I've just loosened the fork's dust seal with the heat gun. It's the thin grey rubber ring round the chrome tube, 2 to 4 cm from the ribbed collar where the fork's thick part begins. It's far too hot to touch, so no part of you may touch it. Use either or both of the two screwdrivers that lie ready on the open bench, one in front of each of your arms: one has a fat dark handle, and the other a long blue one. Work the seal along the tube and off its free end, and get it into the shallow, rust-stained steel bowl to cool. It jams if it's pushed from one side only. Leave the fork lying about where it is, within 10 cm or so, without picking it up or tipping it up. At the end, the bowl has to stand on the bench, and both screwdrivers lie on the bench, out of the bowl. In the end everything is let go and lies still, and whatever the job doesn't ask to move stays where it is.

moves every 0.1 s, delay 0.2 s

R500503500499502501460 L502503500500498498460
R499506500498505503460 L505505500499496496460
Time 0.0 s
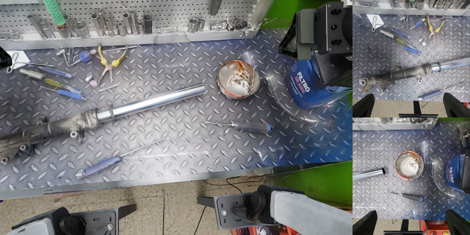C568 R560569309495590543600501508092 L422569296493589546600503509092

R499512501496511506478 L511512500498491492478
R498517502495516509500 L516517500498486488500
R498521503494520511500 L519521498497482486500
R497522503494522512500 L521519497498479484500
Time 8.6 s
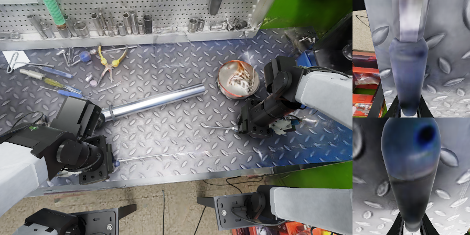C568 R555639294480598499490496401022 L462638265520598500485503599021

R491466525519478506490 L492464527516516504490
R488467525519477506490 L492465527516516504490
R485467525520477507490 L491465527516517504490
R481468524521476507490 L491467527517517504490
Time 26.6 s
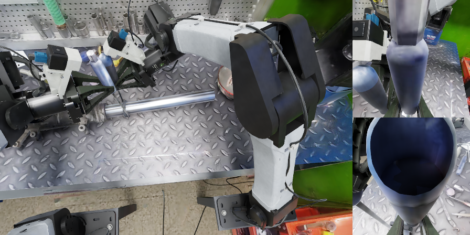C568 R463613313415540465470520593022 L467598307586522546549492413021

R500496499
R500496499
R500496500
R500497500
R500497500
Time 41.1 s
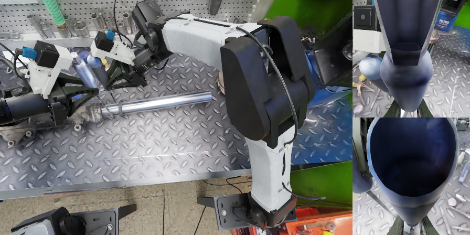C568 R457611312417541463467516593022 L458598305575541552558496419021

L503500502500502500490
R502499499 L504500503
R503499499 L505499504500503500490
R504499499 L506496506501503500490
R504499498 L506495507501504500490
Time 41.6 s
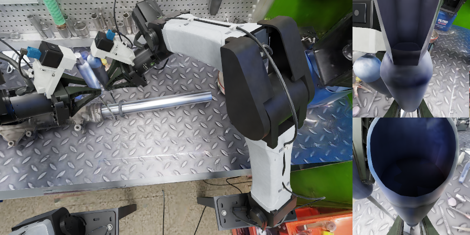C568 R457611312417541463466516593022 L460599305576541550557494418021

R505499498499501499490 L506492508502504501490
R507499498 L505489509503503501490
R510499499498502498490 L506488508504503501490
R512499499498503498490 L506489508503503501490
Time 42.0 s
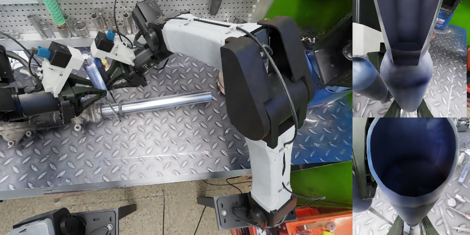C568 R457612312417541463466515593022 L462600306579542546553492416021

R513498500498503498490 L506489508503504500490
R512496500499503499490 L505489509504503500490
R512494500499503499490 L506488508504504500490
R512494500499503499490 L506487508504504500490
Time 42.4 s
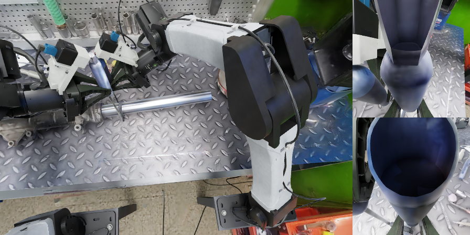C568 R460613312417541464468517593022 L465601306580542543551490414021

R511494500 L506487508505504500490
R510495500 L504487507505503500490
R511495500499503499490 L503488506505503500490
R510495501499503498490 L501487506505502500490
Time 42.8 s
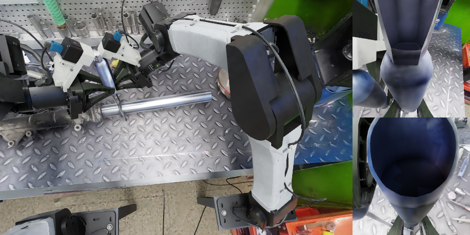C568 R461613312416541464468517593022 L467601307581542540548490413021

R510495501499503498490 L501487506505502500490
R510495501499503498490 L501487505505501500490
R510495501499503498490 L501488505505501500490
R508495502499503499490 L500490504504501500490
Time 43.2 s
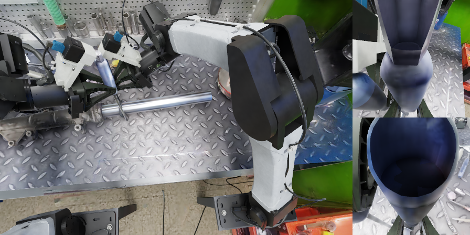C568 R461613312416541464468516593022 L467601307581542540548490413021

R506495503 L500492503503501500490
R503495502 L499493503503501501490
R501495501 L499496502
R500495501 L498499502
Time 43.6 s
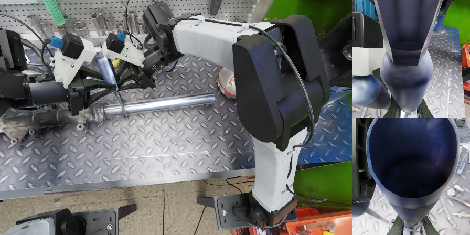C568 R463612312416542466470517594022 L468598308582541539546491412021

R500496500 L498500501
R500496500 L498500501
R499496500 L498501501
R500496500 L498501502
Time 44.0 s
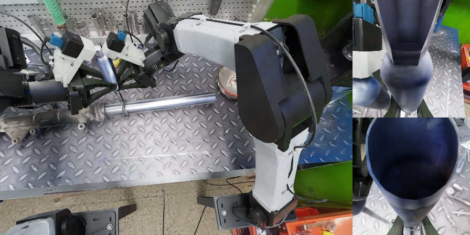C568 R463612312416543466471517594022 L468598308583540539545492411021

R499497499 L498501502
R499497500 L498501502
R499497499 L498501502
R499497499 L498501502
R499497499 L498501501
R499497499 L498501501
R499497499 L498501502
R499497499 L498500502
R499497499 L499501500
R499497499 L499501499
R499497499 L500500495
R499497499 L501500492502499501490
R499497499 L501500492
R499497499 L502501489
R499498499 L502501487
R499498499 L502502486
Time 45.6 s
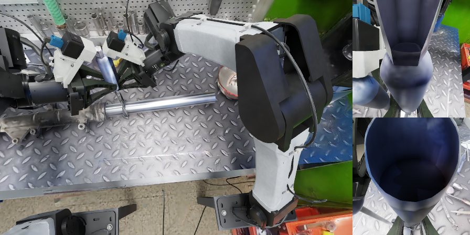C568 R463612313416543467472518594022 L469597308583540539545493411021

L502502487
R498509498 L502504487
R497516498499498497490 L502504488
R498517498500499497490 L502505489
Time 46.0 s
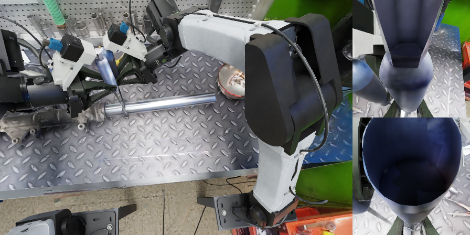C568 R464607313414540468472516595022 L469596306582541540545497411021

R498516500500499497490 L502505490498500498490
R499517500499499496490 L502505490497500498490
R498516500499499497490 L502505490497500498490
R498514500 L502505490498500498490
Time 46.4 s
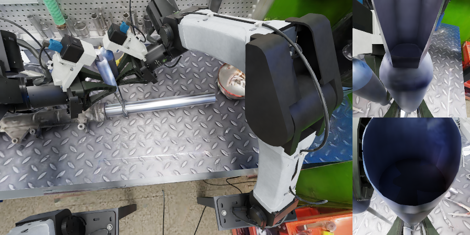C568 R464608313414540467472517594022 L469596306582541541545498411021

R499509500 L502505491497499498490
R500505500 L502505493496499498490
R500503500 L501505495495499498490
R500502501 L501505497495499498490
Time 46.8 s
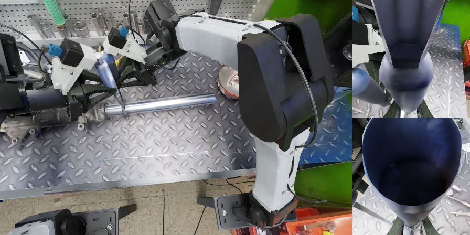C568 R464610313415541466471518594022 L469596304582540541545501411021

L501505497495499498490
L502504497495499498490
L502503498496500498490
L502499500
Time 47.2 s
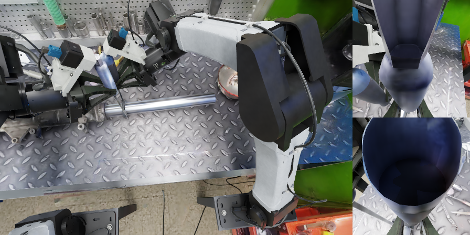C568 R464611313416542466471518594022 L469597304582540541546499411021

L502497500
L502497501
L502497501
L502497501
L502497501
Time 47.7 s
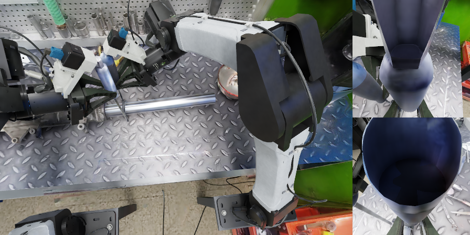C568 R464611313416542466471518594022 L469598303581541541547495412021

L501497501
L501497501
L500497501
L500497501
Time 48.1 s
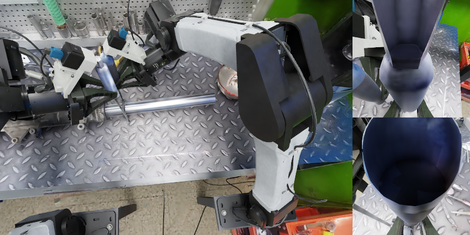C568 R464611313416542466471518594022 L469598303582540540546494411021

L498498501501499501490
L496498501
L491498499501496501490
L487498498502494501490
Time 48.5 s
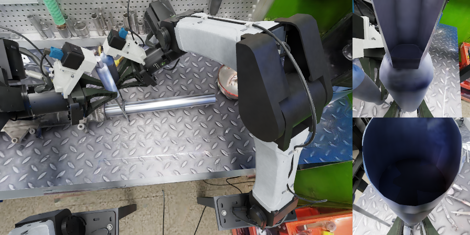C568 R464611313416542466471518594022 L469598303582540540546494411021

L484498497503492501490
L484499494503492501490
L486503492501493501490
L487504492500493501490
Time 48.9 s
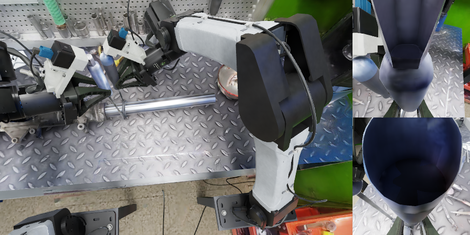C568 R464611313416542466471518594022 L465597304580540545551497414021

L491505494500495500490
L495506495499497500490
L497506499
L498506502498499500490
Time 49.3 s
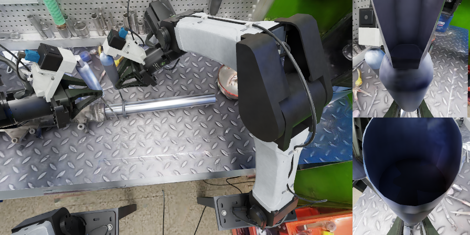C568 R464611313416542466471518594022 L461596303577539551556498417021

L497506505497499500490
L497505508497499500490
L496502511498500500490
L497499513
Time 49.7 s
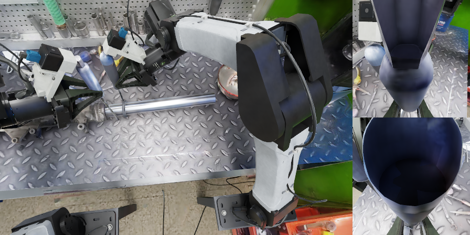C568 R464611313416542466471518594022 L460598304577540550556495417021

L499500511499501500490
L502499510
L504497509501502501490
L506496508502503502490
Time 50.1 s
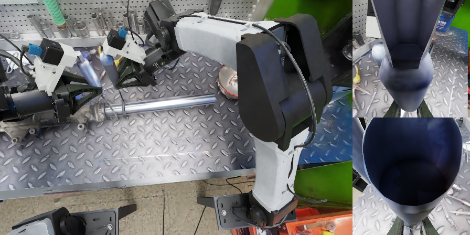C568 R464611313416542466471518594022 L460599307578541548556491418021

L505496507503503502490
L504496506504502502490
L503496506504502503490
L502496506504502503490
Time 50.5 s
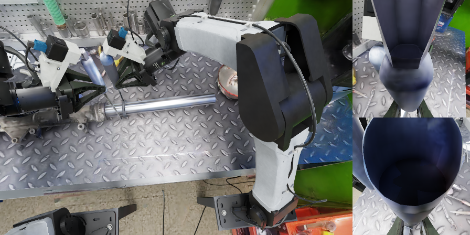C568 R464611313416542466471518594022 L462599307579541546554489416021

L501496506504501503490
L500496505504501503490
L499496505504501503490
L499496505504501503490
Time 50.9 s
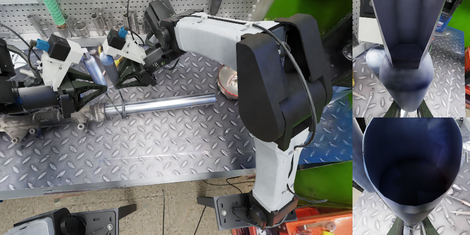C568 R464611313416542466471518594022 L462599308580541545553489416021

L499496505504501503490
L499496504505501503490
L499496504505500502490
L499496504504500502490
L499497503504500502490
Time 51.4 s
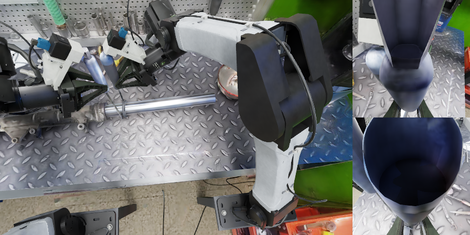C568 R464611313416542466471518594022 L463599308580541544553489416021

L498497502503500502490
L499497502503500501490
L499497502503500501490
L499498501
L499498501
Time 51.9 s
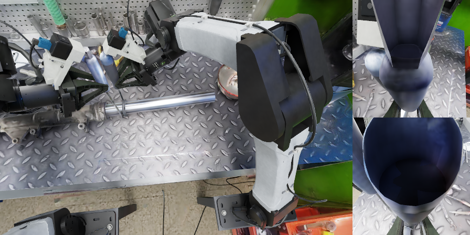C568 R464611313416542467471517594022 L463599308580541544552490415021

L499498501
L499498501
L499498500
L499499500
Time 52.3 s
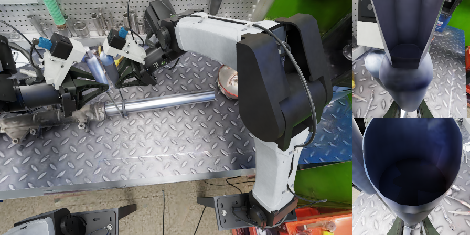C568 R464611313416542467471516594022 L463599308580541544552490415021

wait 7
L500499500
L502499501501501501490
L504499501501502501490
R501500500 L506499501501503501490
R501500500499501500490 L508499502501504501490
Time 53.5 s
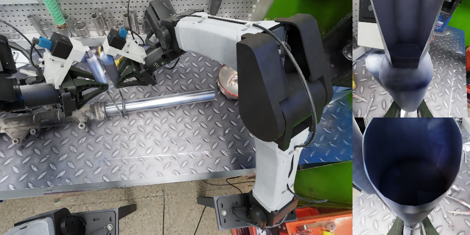C568 R464611314416542467471516594022 L463599309580541544552491415021

R503500501 L508498503500504500490
R504500501 L508499503500504500490
R506500501499502500490 L508499503499504499490
R507500500 L509499503499504499490
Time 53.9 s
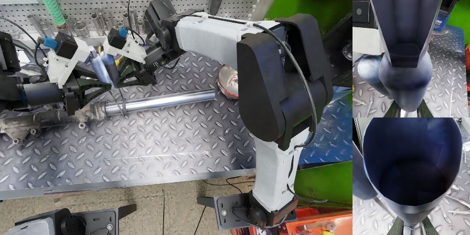C568 R464611314415542467472516595022 L465599309580542543550493414021

R508500499499502499490 L509500503499504498490
R509500498 L509500503498504498490
R508500498 L508500502498504498490
R507500497499502498490 L507500502498504498490
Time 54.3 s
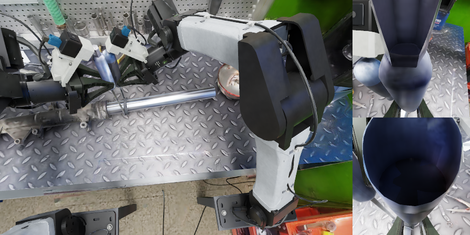C568 R465611315415541468473517595022 L466598309580542542548494413021

R506500496 L506500501498503498490
R506500496 L505500501498502497490
R506500496 L504501501498502497490
R505500496 L504501500498502497490
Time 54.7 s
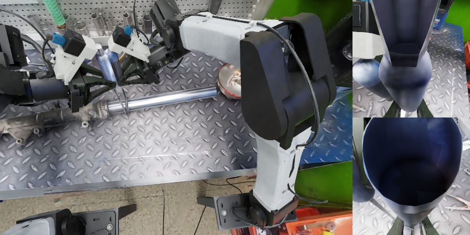C568 R466611315414541469473517595022 L468598310581543540547495412021

R504500497 L504501500497502497490
R503500497 L503501500498501498490
R502500497 L502501500
R502499497
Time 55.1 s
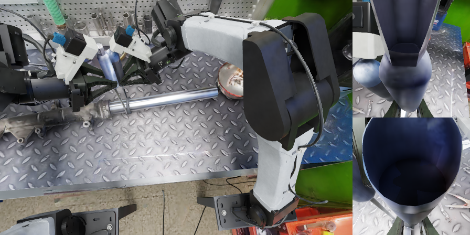C568 R466611315414541469474517595022 L468598310582542539546494411021

R501500497
R501500498
R501500498
R500500498
